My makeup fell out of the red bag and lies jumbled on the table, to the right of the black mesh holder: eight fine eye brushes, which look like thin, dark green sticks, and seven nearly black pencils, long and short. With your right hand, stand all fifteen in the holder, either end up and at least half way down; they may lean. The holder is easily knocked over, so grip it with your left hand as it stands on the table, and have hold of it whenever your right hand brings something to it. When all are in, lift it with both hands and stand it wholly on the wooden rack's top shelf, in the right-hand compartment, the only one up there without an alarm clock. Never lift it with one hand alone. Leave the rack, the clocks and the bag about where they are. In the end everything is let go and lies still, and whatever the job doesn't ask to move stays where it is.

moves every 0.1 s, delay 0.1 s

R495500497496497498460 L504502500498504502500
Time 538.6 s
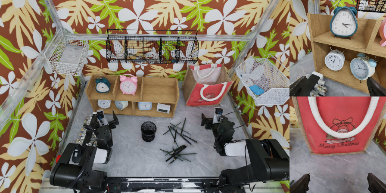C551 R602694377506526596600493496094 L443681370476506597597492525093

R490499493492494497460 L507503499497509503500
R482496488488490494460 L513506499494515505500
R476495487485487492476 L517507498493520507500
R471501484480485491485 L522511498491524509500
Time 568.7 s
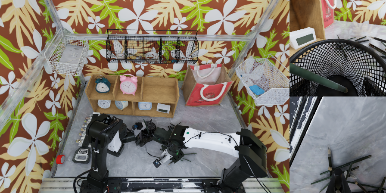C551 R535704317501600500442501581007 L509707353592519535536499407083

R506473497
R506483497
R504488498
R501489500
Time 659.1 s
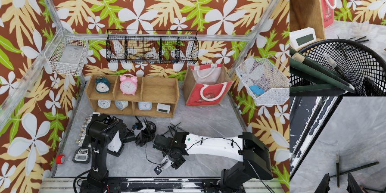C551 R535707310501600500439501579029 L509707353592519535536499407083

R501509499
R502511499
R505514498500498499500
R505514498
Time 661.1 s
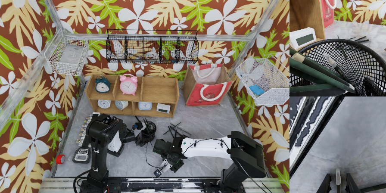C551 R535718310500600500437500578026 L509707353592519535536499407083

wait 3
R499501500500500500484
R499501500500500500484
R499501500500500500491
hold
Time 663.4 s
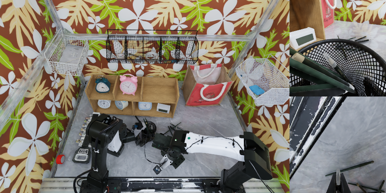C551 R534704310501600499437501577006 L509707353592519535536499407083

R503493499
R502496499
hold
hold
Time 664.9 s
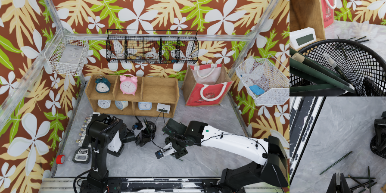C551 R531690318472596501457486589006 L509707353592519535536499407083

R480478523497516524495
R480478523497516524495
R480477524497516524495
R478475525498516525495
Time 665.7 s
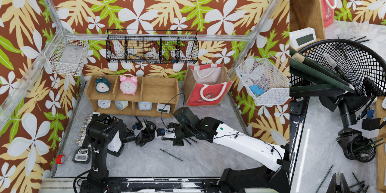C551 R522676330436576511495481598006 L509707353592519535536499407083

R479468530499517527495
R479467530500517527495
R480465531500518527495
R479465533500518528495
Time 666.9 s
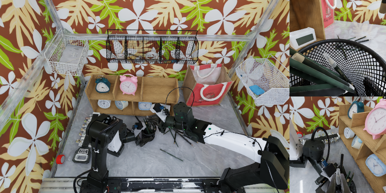C551 R503665351415535539541499591006 L509707353592519535536499407083

R498533513504507509495
R501529511506506508495
R500515510507505508495
R501516509507504508495
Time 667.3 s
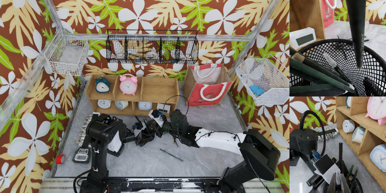C551 R503680352416535541544502590006 L509707353592519535536499407083

R502519509506504508495
R504524508505504506495
R505523507505504505495
R503507508505503506495
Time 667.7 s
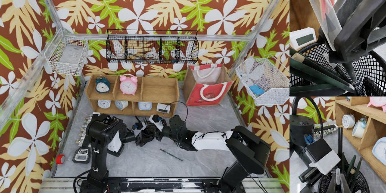C551 R504689352415533542545501589006 L509707353592519535536499407083

R502497509506503506495
R502493509505503506515
R502495507504503505515
R502498507503503503512
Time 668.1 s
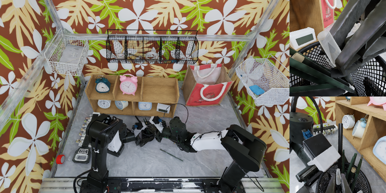C551 R503690352415530542545501589013 L509707353592519535536499407083

R503500506502503503500
R503500506502503502500
R503499506502503502500
R511490499501501500500
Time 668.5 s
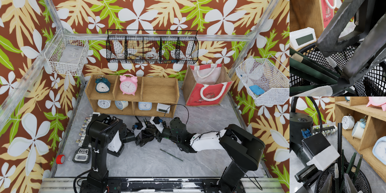C551 R504691353414529543545500589019 L509707353592519535536499407083

R520484493500500497500
R530480484499498492500
R534477478499496488500
R531492473496492482511
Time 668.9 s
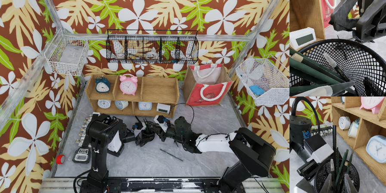C551 R510685352416529546548499588019 L509707353592519535536499407083

R527513469493490475511
R524530468490488470506
R522529468490487468500
R521522468491487469500
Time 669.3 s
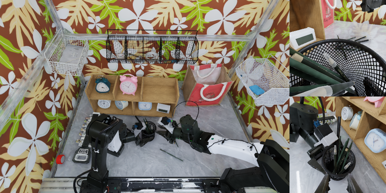C551 R518686346421547540542494591030 L509707353592519535536499407083

R522518467492486470500
R524518467492487470500
R526519466492487470500
R527517466492487470500
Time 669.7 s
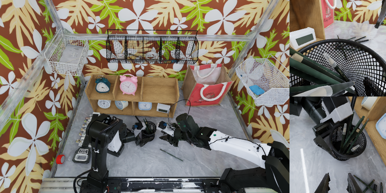C551 R523691339434569528531492595030 L509707353592519535536499407083

R528518467492487469500
R527520469492488469500
R527522470492488468500
R524522474492488468500
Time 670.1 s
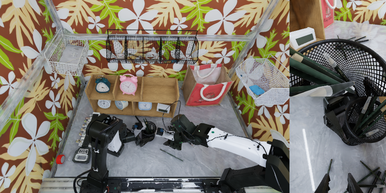C551 R528696332452586517519491598030 L509707353592519535536499407083

R521520479492488470500
R517513485494491477500
R516510486495492480500
R514507487495492482500
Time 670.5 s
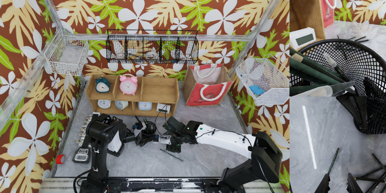C551 R532702329473596508510494599030 L509707353592519535536499407083

R511506488495492483500
R511506489495492484500
R512505489495492484500
R511504489495492485500
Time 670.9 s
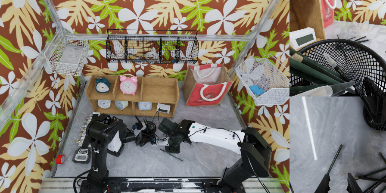C551 R533706328486599505505496600030 L509707353592519535536499407083

R511504489495492485500
R511501488496494488500
R510498489496495491500
R510495490497496493500
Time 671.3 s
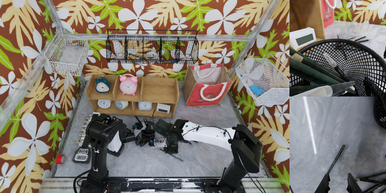C551 R533709327495600503501497600030 L509707353592519535536499407083

R508494491497496494500
R508495491497496495500
R507495491497496495500
R507496492497497495500
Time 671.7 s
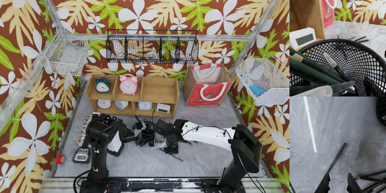C551 R534708327497600502500498600030 L509707353592519535536499407083

R506497493497498496500
R506499495498499497500
R504501497
R502501499
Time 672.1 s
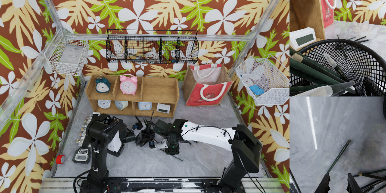C551 R535707325500600500497500600030 L509707353592519535536499407083

hold
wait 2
R500504500
R500507499
R501509499
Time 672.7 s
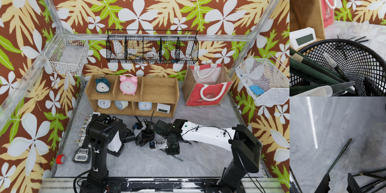C551 R535707325501600500497500600030 L509707353592519535536499407083

R502512498
R502513498500499500500
R501513498
R500510499
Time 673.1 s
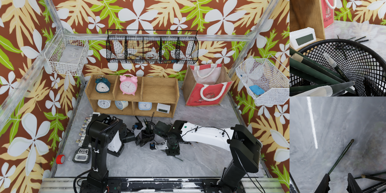C551 R536710325501600499497501600030 L509707353592519535536499407083

R500510499
R500510500
R500512500
R500513500
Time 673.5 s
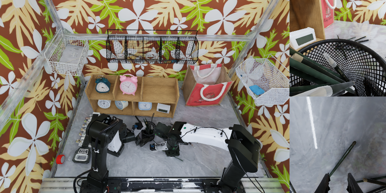C551 R536712324501600500496500600030 L509707353592519535536499407083

R500513500
R501513500
R500513500
R500512500
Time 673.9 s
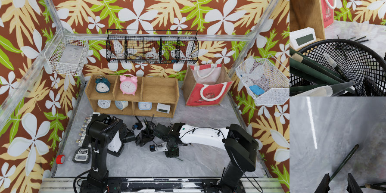C551 R536715324501600499496501600030 L509707353592519535536499407083

R500511500
R500511500
R501512500
R501513500
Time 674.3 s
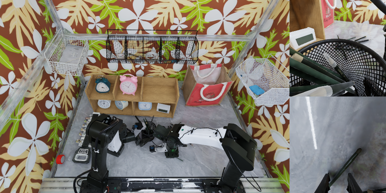C551 R536718324501600500496500600030 L509707353592519535536499407083

R501513500
R500500500
R500500500
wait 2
R499500501500500500483
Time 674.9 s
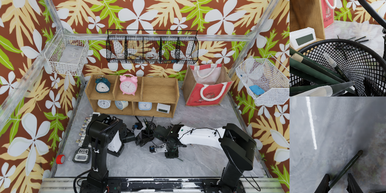C551 R536718324501600500496500600030 L509707353592519535536499407083

R499501501500500500483
R499501501500500500487
hold
hold
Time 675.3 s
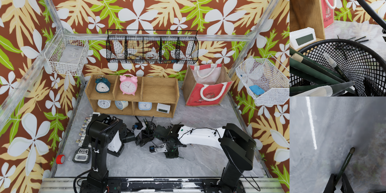C551 R536718324501600500496500600011 L509707353592519535536499407083

hold
hold
hold
R499500500500500501490
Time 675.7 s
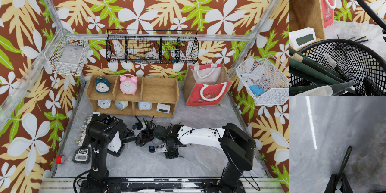C551 R536718324501600500496501600010 L509707353592519535536499407083

R499501500500500501490
R500490500
R500478500
R500465499
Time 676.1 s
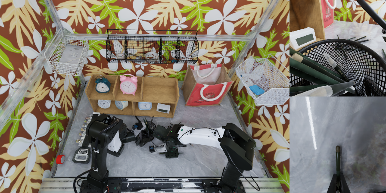C551 R535718325501600500496500600005 L509707353592519535536499407083

R501454499
R503453498
R505456496
R507471494
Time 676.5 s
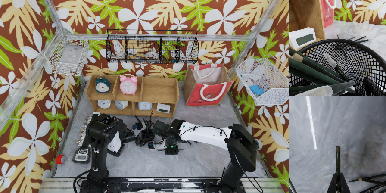C551 R534708326500600500496500600005 L509707353592519535536499407083

R508482494
R507488494
R505488496
R503488497
